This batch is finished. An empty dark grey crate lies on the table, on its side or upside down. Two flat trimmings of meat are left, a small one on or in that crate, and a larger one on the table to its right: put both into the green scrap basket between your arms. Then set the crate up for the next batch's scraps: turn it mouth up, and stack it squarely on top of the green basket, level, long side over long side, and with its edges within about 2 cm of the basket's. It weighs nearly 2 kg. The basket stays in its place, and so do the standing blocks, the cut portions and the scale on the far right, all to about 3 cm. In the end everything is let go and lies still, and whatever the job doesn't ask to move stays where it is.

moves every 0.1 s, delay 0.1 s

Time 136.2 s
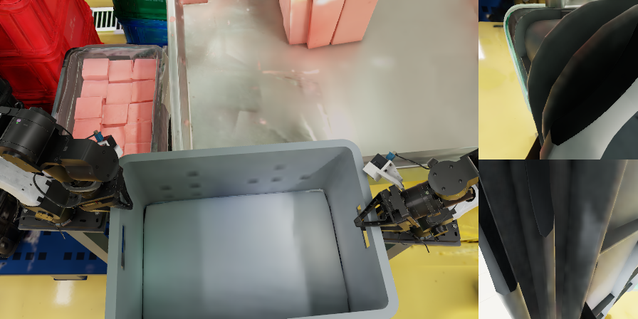C563 R562689311419554479554584505032 L448691321538591487592462507024

R500511505505501500490 L499511507505501500490
R499510505505501500490 L498511507505501500490
R499510505505501501490 L498511507505501500490
R499510505505501501490 L498511507505501500490
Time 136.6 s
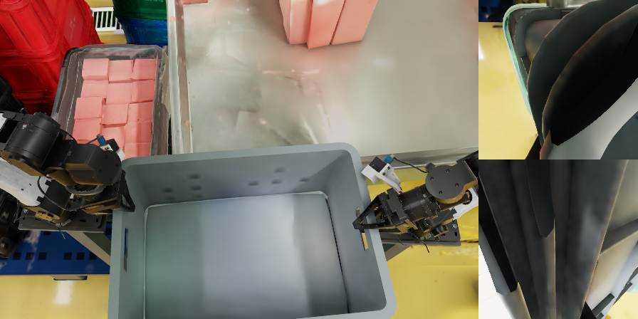C563 R562692311419554479555584506032 L448694321539591487592462506024

R500511505505500500490 L498511507506501500490
R500512505505500500490 L498510507506501500490
R500512504505500499490 L499509506506501501490
R501512504505500498490 L499509506506501502490
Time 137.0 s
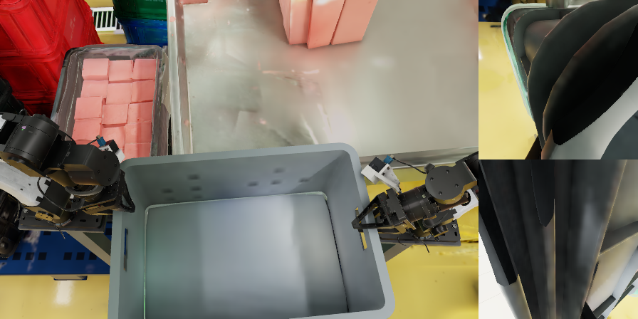C563 R562693311418553480553585505033 L448695321540591487592460507024

R501512504505500498490 L499509506506501502490
R501511504505500498490 L499509506506501502490
R501511504505500498490 L499509506506501502490
R501511504505500498490 L499509506506501502490
R501511504505500498490 L499509506506501502490
R501511504505500498490 L499509506506501502490
R501511504505500498490 L499509506506501502490
R501511504505500498490 L499509506506501502490
R501511504505500498490 L499509506506501502490
R501511504505500498490 L499509506506501502490
R501511504505500498490 L499509506506501502490
R501506503503500499514 L500504503503500501514
R500501501501500500507 L501500499500500500507
R500500501501500500512 L501500500500500500511
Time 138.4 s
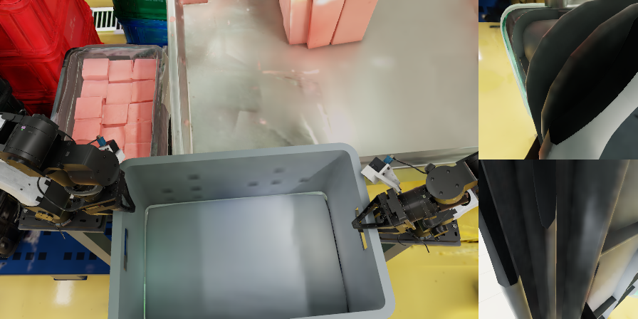C563 R562692311417551478551586509038 L448693320543589484590457501029

R497503504496506497500 L502512509501488508500
R496504505494508496500 L504522518503481513500
R496504506493510496500 L502529522505477516500
R495504507492511496500 L502529523505476517500
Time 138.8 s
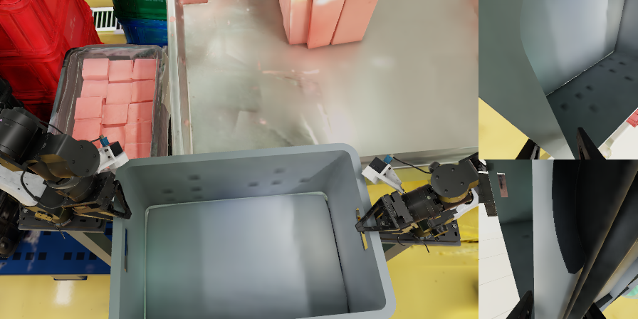C563 R563691310417550475547587517044 L448687315550582473583446489036

R495504508492511495500 L502529523504475517500
R495504507492511496500 L502529524504475517500
R496503506492510496500 L502529522504475516500
R498501504493508497500 L501527522505477515500
